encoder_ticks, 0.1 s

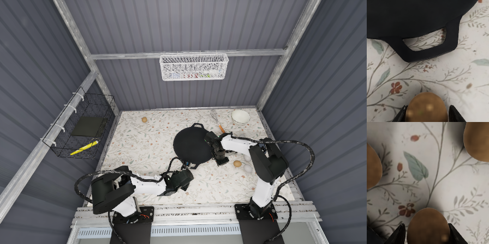R joints 31 106 64 -51 10 104, 272 -173 24, 5 -17 -98, -95 -30 1, 46. L joints -66 87 30 -1 -21 -29, 182 46 22, 52 -30 -80, -51 -86 -1, 45. Camera -132 45 890, 64 0 -77, -2 -100 -2
2406,3248,2771,1467,2159,3227,46,1302,3041,2386,2036,1814,1718,45

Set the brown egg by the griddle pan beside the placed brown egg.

2406,3249,2771,1459,2161,3227,39,1305,3040,2381,2040,1815,1719,38
